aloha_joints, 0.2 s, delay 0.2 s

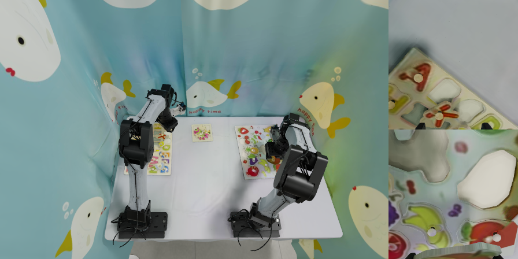R joints -23 96 64 -59 2 -21, 260 -346 69, -3 -3 -100, -3 -100 3, 59. L joints -11 124 103 -66 2 37, 422 145 73, 4 -3 -100, -75 -66 -1, 47. Camera -115 18 930, 52 0 -85, -1 -100 0
[-0.187, 2.166, 1.801, -1.156, 0.027, 0.653, 0.50, -0.405, 1.679, 1.120, -1.028, 0.039, -0.373, 0.63]

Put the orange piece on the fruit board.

[-0.187, 2.166, 1.801, -1.156, 0.027, 0.653, 0.49, -0.448, 1.782, 1.073, -0.872, 0.005, -0.459, 0.56]
